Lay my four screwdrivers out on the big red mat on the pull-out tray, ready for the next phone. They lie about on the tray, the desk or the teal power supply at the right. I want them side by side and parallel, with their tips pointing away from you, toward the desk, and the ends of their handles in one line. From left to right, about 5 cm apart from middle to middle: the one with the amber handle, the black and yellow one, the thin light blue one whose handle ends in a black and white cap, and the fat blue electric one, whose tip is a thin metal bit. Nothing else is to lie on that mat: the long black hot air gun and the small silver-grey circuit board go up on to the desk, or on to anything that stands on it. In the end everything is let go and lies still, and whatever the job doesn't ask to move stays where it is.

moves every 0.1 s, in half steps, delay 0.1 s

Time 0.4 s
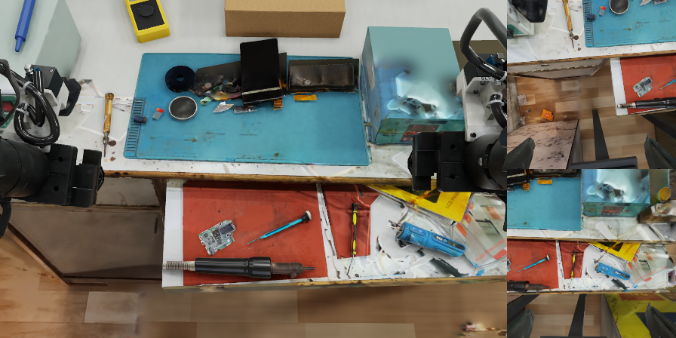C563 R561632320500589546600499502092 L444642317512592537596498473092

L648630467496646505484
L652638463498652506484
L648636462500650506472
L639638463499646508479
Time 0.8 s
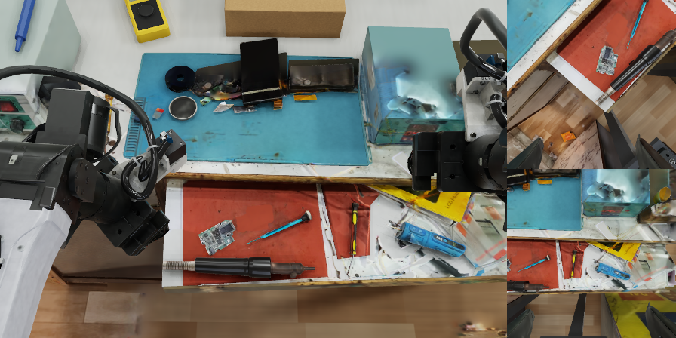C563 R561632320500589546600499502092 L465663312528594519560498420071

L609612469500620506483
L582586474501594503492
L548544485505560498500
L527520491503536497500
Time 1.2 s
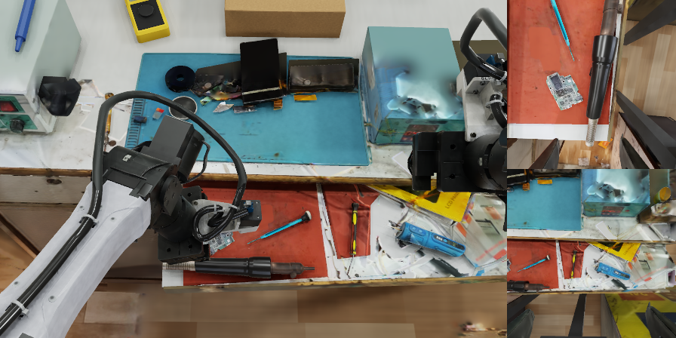C563 R561632320500589546600499502092 L483682308528596498501498400049

L515506495502520494500
L512504496502512494500
L511502498500508494500
L510502495499506496500
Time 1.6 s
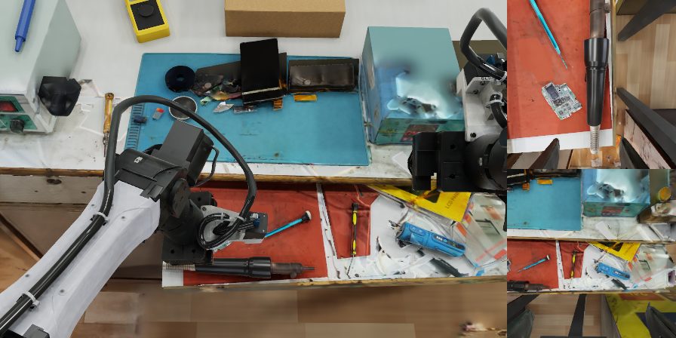C563 R561632320500589546600499502092 L483683308528596498495499400049

L512500496499506496500
L510500497499504496500
L507502498
L503502499
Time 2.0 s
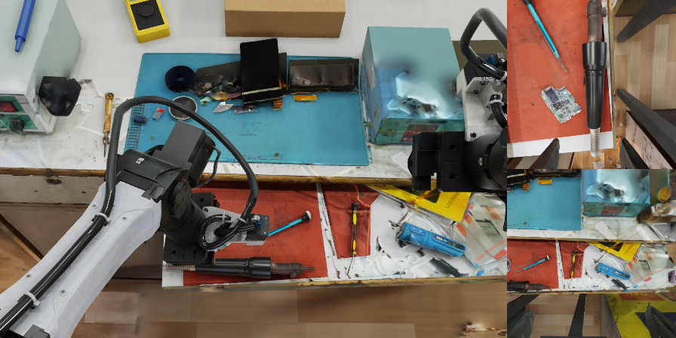C563 R561632320500589546600499502092 L484683308529596497493500400049

hold
hold
hold
L507504498
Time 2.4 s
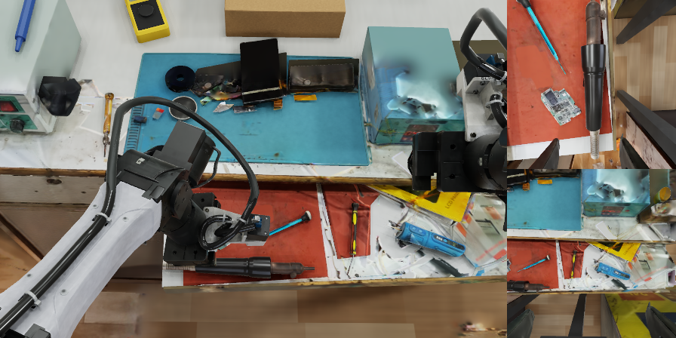C563 R561632320500589546600499502092 L485683308530595497492499400049

L513506498499500504500
L538538495500498511500
L560566494501496515500
L553596489499492521500
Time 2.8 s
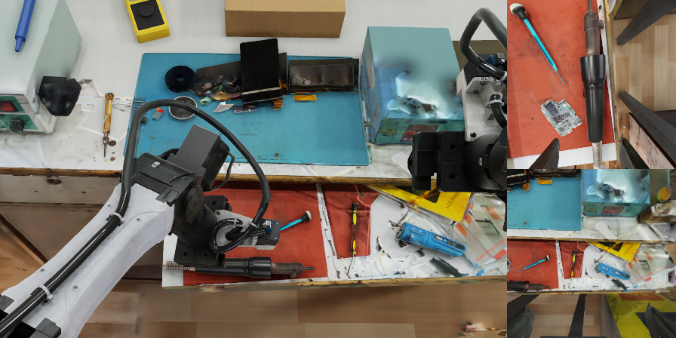C563 R561632320500589546600499502092 L490686307530595497488501401049

L536610490498486523500
L510588495500484519500
L496560499499486515500
L489530507501488509500
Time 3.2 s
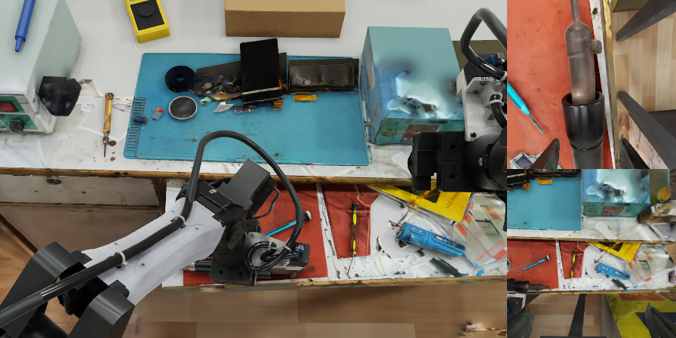C563 R561632320500589546600499502092 L498703305522597496490498401049

L490518509504492508500
L491510507502494505500
L492508505502494505500
L492504505502494505500
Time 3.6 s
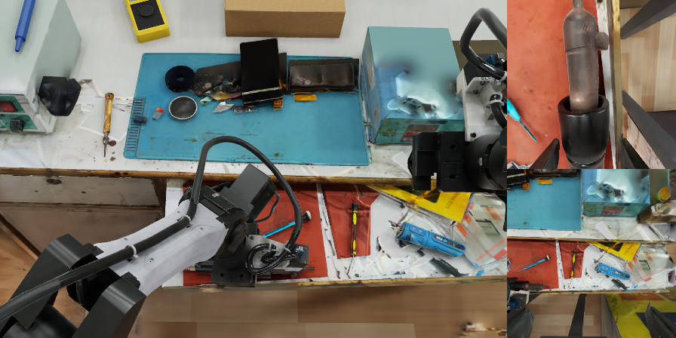C563 R561632320500589546600499502092 L498705305522597496491498400049

L492504505502494505500
L494502506502494505500
L494502506502496505500
L494502506502496505500
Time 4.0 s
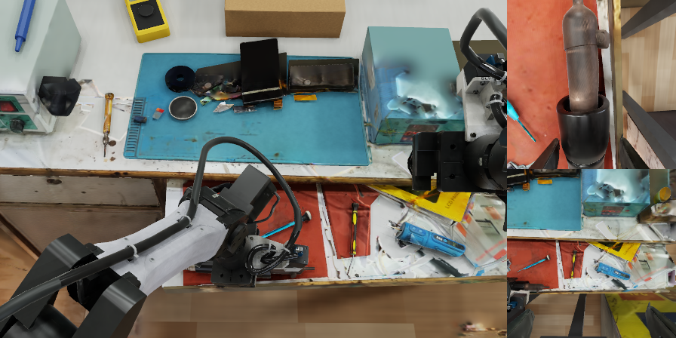C563 R561632320500589546600499502092 L498706305521598496492498400049

L496500505
L499500504
hold
hold
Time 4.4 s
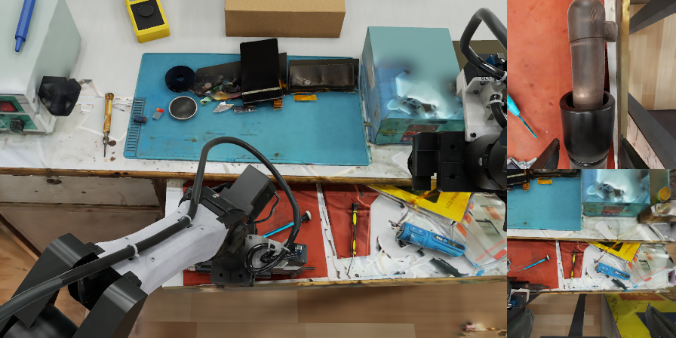C563 R561632320500589546600499502092 L497706306519598497493499400049

hold
L502498501500500500460
L501498503500500500460
L502498501501500498468
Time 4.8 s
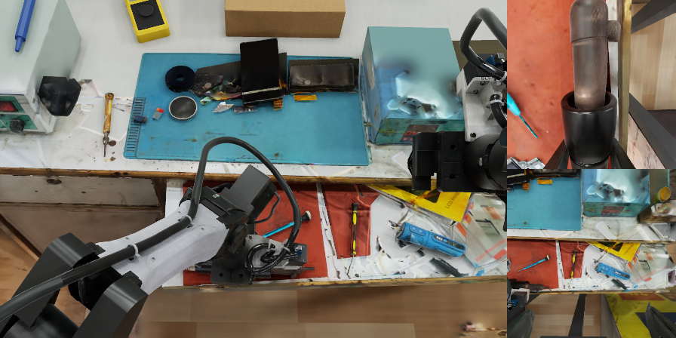C563 R561632320500589546600499502092 L497706306519598498494499400033

L502498501501500498468
L502498501501500498468
L502488501
L502480501
L502462501
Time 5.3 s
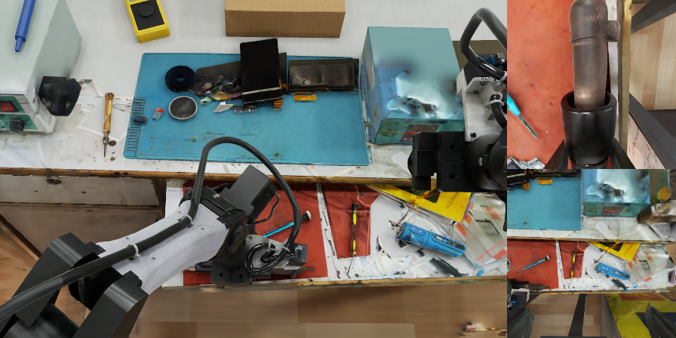C563 R561632320500589546600499502092 L497706306519598497494499400033

L504446506
L512440515506500494490
L518438521512500491490
L516452521512500491490
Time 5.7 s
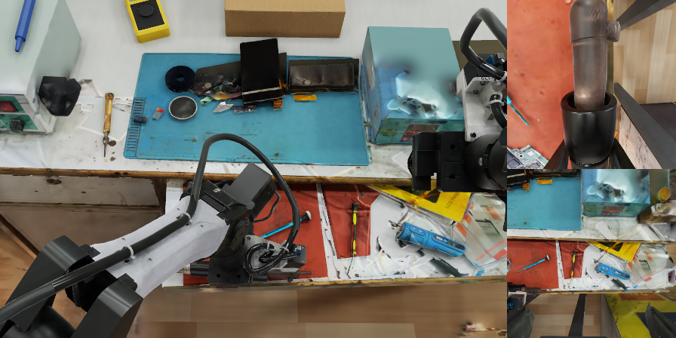C563 R561632320500589546600499502092 L496702304516598494494495400033

L512464515510500491490
L510470512509500493490
L509470512509500493490
L509470512509500493490
L509470512509500493490
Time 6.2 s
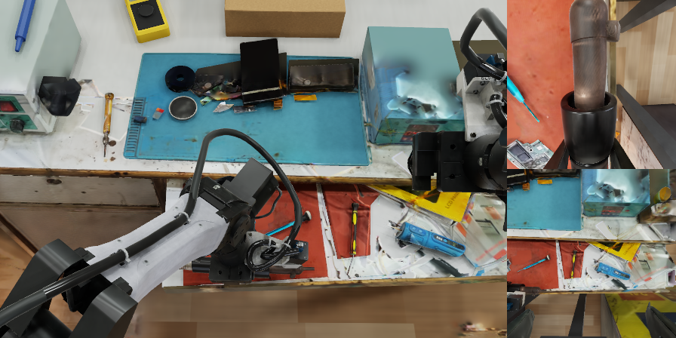C563 R561632320500589546600499502092 L496701305517598495494496400033

L509476512506500494490
L505486508
L503494503
hold
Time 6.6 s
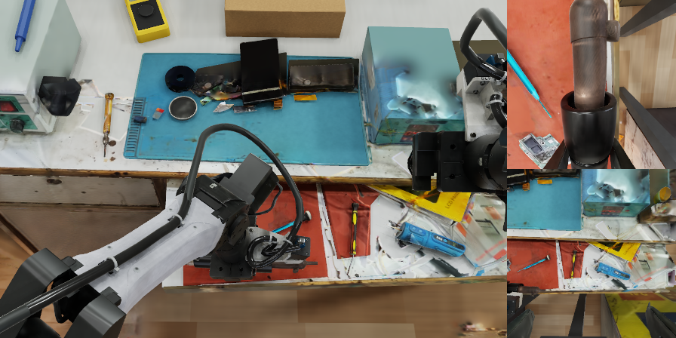C563 R561632320500589546600499502092 L497698306519598498493499400033

hold
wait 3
L502496507
L504494512
L512482549
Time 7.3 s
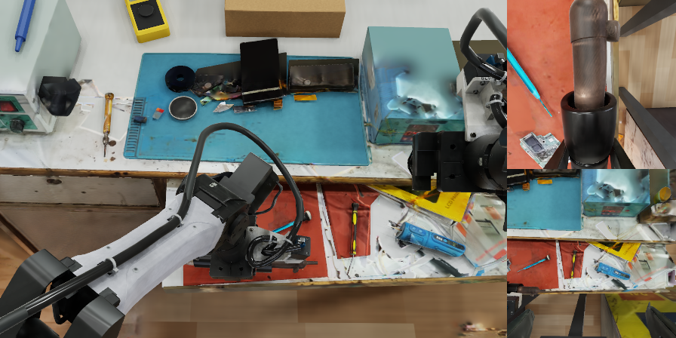C563 R561632320500589546600499502092 L497696307520598498493500400033

L518474579
L525468624498498499490
L527468644
L530472658
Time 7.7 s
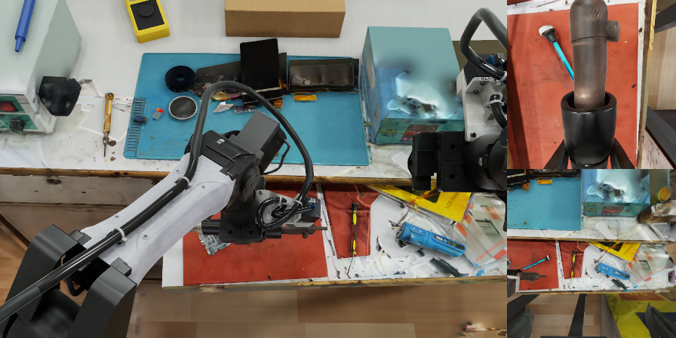C563 R561632320500589546600499502092 L501688321520598499495500400033

L532478663497500501490
L530502651
L527524642
L517552600
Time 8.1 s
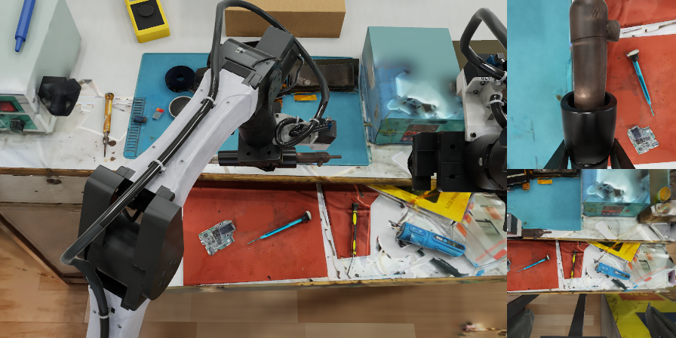C563 R561632320500589546600499502092 L508679351520598500497501400033

L511572570496502499490
L502570530494502500490
L500560513493500502490
L496548505493500502490
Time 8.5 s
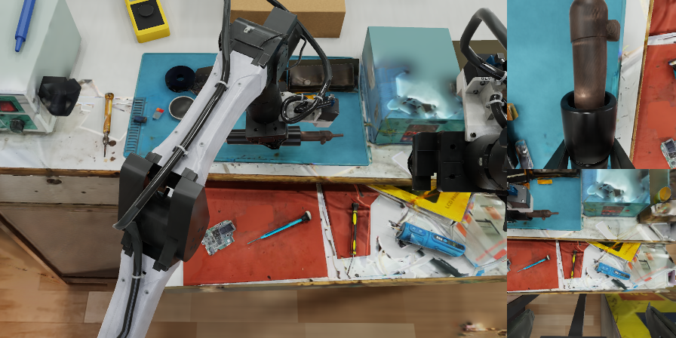C563 R561632320500589546600499502092 L510685359521598501497502400033

L494546500493500502490
L494546498490500503490
L491544495490500503490
L491538495493500502524
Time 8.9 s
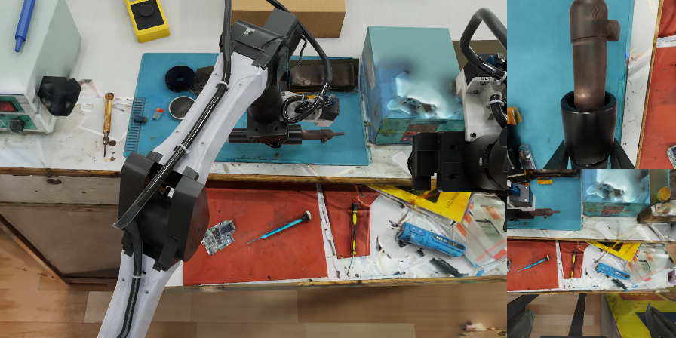C563 R561632320500589546600499502092 L510686360521598502497503400033

L491538495496500501524
L491508495501500496519
L492468497511502493500
L497428501516502491500
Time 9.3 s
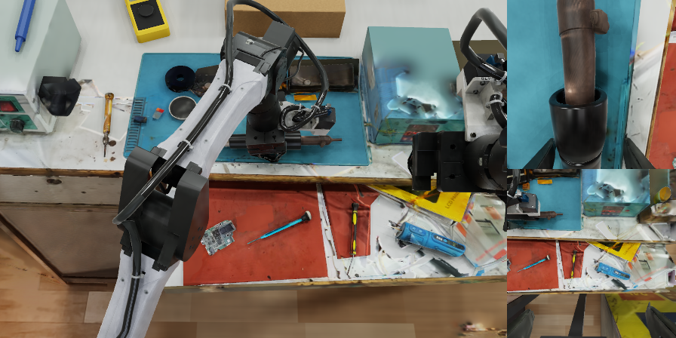C563 R561632320500589546600499502092 L509693359521598499497500400056

L499412504516502491500
L492430497508498495500
L488450491
L467458467498486499500
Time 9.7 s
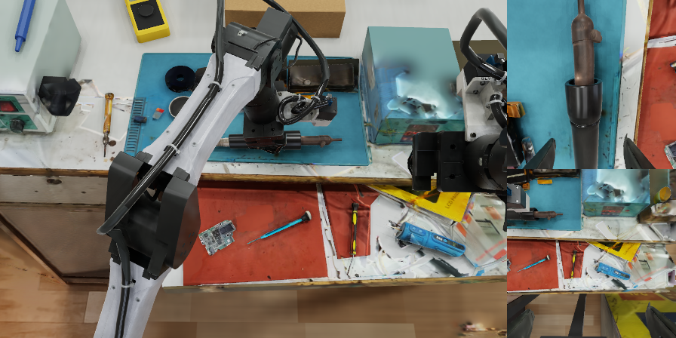C563 R561632320500589546600499502092 L509683359524597504497505400056

L446458442494478500500
L418476409492464499500
L403498392493456495500
L391530373491450495506
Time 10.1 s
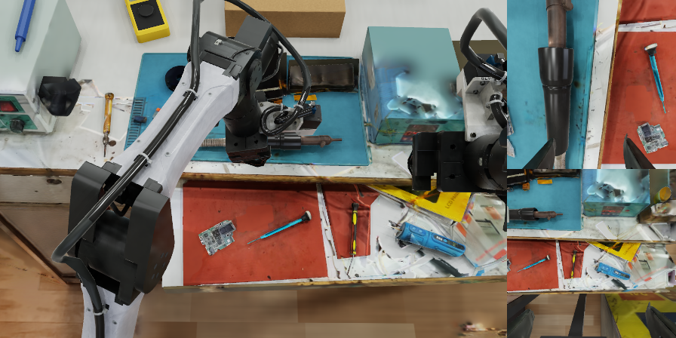C563 R561632320500589546600499502092 L500680348524597504507502400056

L390550369495446492506
L396560371495448492510
L402560377495450492507
L427546408496462494506
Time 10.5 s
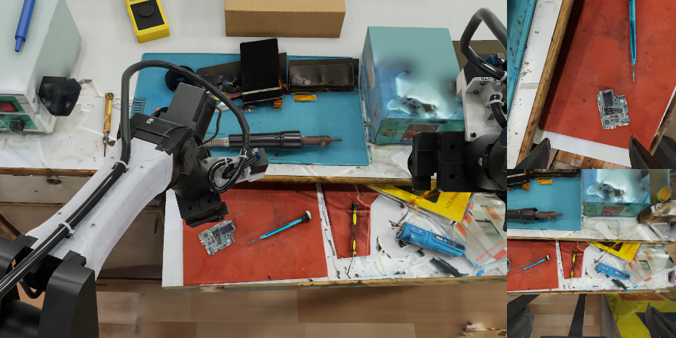C563 R561632320500589546600499502092 L482687326526596510532501405066

L448536432497470497500
L474522465499482497500
L486514480498488499500
L494508494498494499500
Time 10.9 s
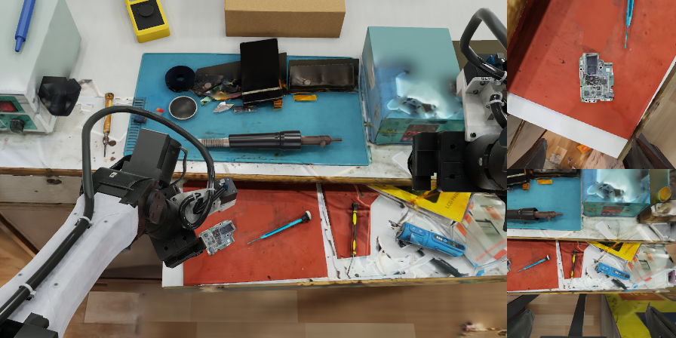C563 R561632320500589546600499502092 L474691316526595513545500411071

L496508494
L496508494
L496508494
L497506497
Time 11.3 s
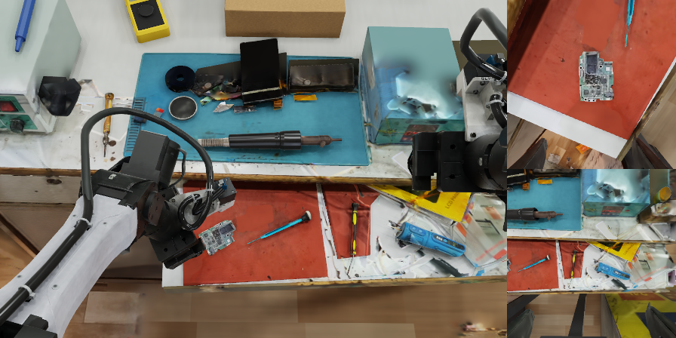C563 R561632320500589546600499502092 L473692316527595513546500411071

hold
hold
hold
hold
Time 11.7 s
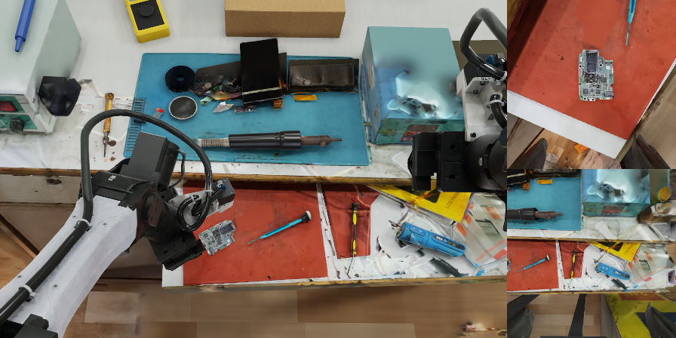C563 R561632320500589546600499502092 L473692316526596513547499412071

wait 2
L506504502
L513508505499500502500
L538528514495498509500
L560548522490498516500
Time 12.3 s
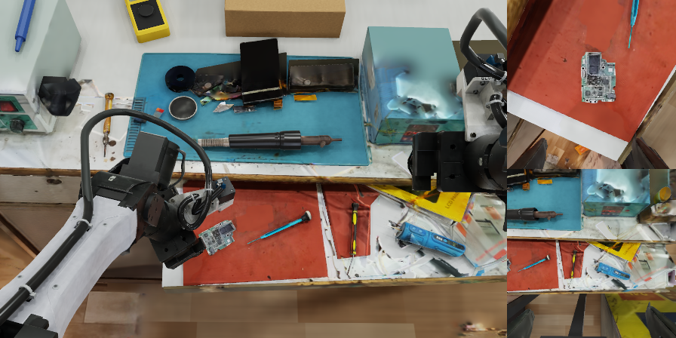C563 R561632320500589546600499502092 L474693316527595515547500412071

L565564526488498517500
L556562533494494517500
L532548529497494514500
L516538521500494511500
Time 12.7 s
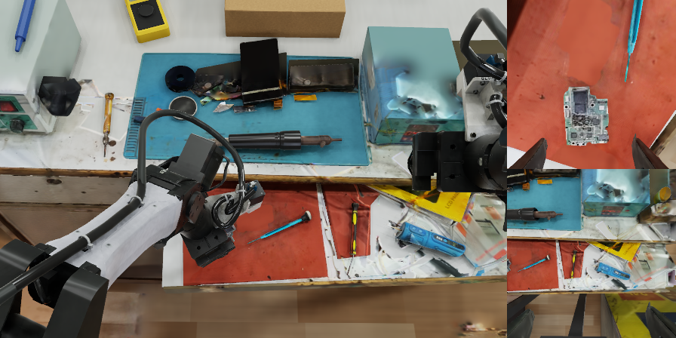C563 R561632320500589546600499502092 L485704319521597508547497412071

L505528517501496509500
L505526510502500507500
L503524503499502508500
L500520500497502508500
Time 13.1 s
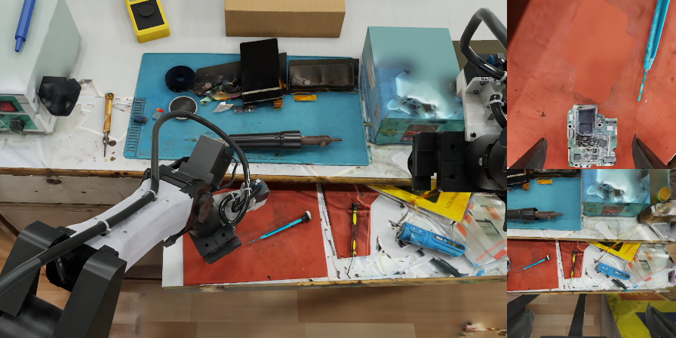C563 R561632320500589546600499502092 L485706321520597510549499413071

L499518496497502508500
L499518496497502508500
L499518496497502508500
L499518496497502508500
L499514497498502506500
